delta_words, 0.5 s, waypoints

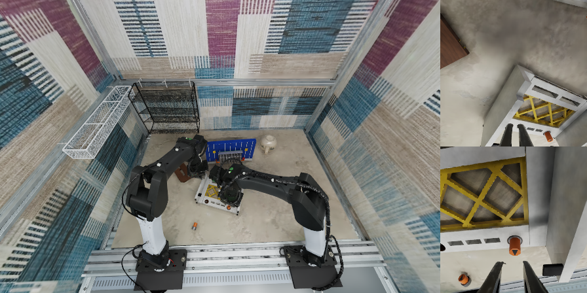R 31 737 250, -7 99 -12, 91 1 -41, 23. L -101 709 377, 18 98 -8, 96 -16 22, 8. Camera 799, -1 77 63, 100 1 0

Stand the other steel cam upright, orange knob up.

R right 50 up 47 away 32 tipaway 5 ccw 7 tipleft 3 open 1 L right 9 up 15 near 51 tipaway 2 cw 7 tipleft 2 open 13
